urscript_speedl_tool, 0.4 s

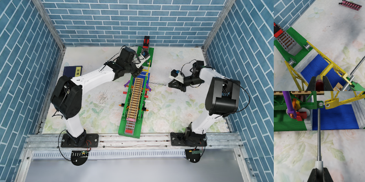R 228 782 487, -76 63 15, 20 1 98, 11. L 43 692 558, 58 60 55, 56 19 -81, 12. Camera 890, 2 87 49, 100 -2 0

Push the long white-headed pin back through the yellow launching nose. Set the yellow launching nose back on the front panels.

speedl(in_tool([0.000, 0.000, 0.000, 0.00, 0.00, 0.00]), a=5) # right
rq_move(255) # right
speedl(in_tool([0.003, -0.007, 0.001, -0.02, -0.04, -0.04]), a=5) # left
rq_move(255) # left
